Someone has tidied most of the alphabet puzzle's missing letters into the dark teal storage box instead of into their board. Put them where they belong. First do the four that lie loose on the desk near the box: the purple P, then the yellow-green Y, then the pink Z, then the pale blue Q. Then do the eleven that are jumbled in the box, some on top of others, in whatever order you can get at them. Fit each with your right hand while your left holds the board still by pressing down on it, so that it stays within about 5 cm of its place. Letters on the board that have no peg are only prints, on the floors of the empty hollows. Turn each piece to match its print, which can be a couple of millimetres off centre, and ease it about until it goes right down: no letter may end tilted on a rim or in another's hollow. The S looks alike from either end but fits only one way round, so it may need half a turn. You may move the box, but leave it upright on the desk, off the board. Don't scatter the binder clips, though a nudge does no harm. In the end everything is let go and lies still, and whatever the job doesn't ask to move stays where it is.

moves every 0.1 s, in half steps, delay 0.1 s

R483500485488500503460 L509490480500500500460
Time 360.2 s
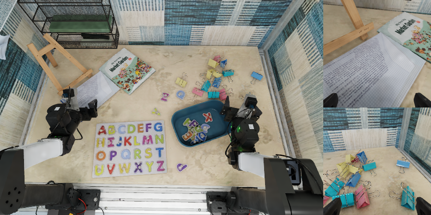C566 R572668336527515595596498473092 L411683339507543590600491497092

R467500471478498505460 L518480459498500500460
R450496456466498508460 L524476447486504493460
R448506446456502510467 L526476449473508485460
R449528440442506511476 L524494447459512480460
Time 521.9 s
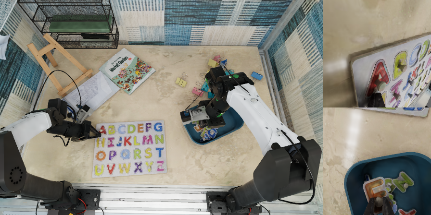C566 R528672306473595486481508598009 L427693304564577506577436504000

R425476513502562508500 L483526487493500514500
R423482518504564508500 L483526487493500514500
R423490520506564508500 L485526487493500514500
R423496518506564508500 L485526487493500514500
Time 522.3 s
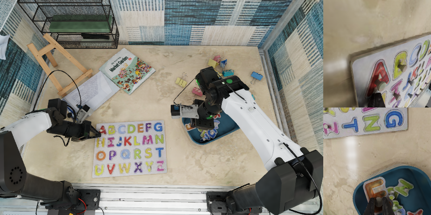C566 R518668306470595495506507600009 L427693304564577506577436504000

R425500521506566506500 L483526487493500514500
R425500525508568504500 L483526487493500514500
R427500531512568503500 L483526487493500514500
R429500531512568503500 L483526487493500514500
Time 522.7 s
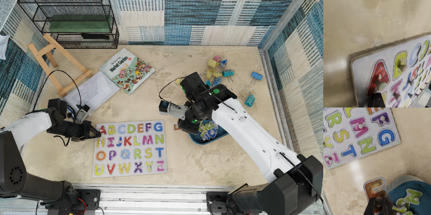C566 R507667305469595503532507594009 L427693304564577506577436504000

R429498533514568503500 L483526487493500514500
R428498535514570503500 L483526487493500514500
R426498535514570503500 L483526487493500514500
R426498537514570503500 L483526487493500514500
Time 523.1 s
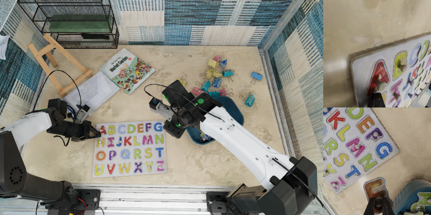C566 R498667305473595514556504583009 L427693304564577506577436504000

R422500544516570501500 L483526487493500514500
R420500544516570503500 L483526487493500514500
R420504544516570503500 L483526487493500514500
R424508539516570503500 L483526487493500514500
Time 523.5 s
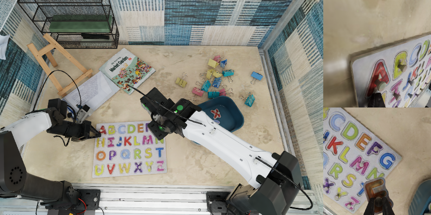C566 R488668306481595523577500564009 L427693304564577506577436504000

R426514537516570501500 L483526487493500514500
R429522533516570499500 L483526487493500514500
R437532531516570499500 L483526487493500514500
R443540529516568497500 L483526487493500514500
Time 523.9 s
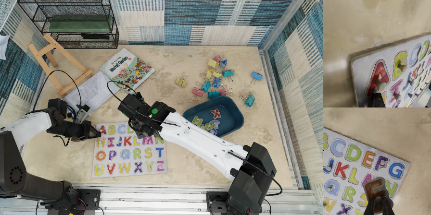C566 R477670308490595530592497540009 L427693304564577506577436504000

R453548526516568497500 L483526487493500514500
R459552526516568497500 L483526487493500514500
R469558521514568497500 L485526487493500514500
R477560521514564497500 L483526487493500514500
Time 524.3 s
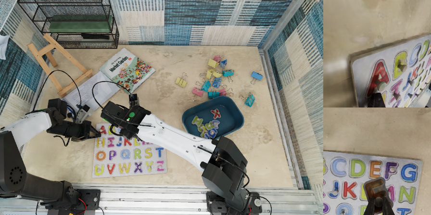C566 R470677310502594534599494512008 L427693304564577506577436504000

R485546519514550497500 L483526487493500514500
R491542516514538497500 L483526487493500514500
R491536514514530497500 L483526487493500514500
R489536515514524497500 L483526487493500514500
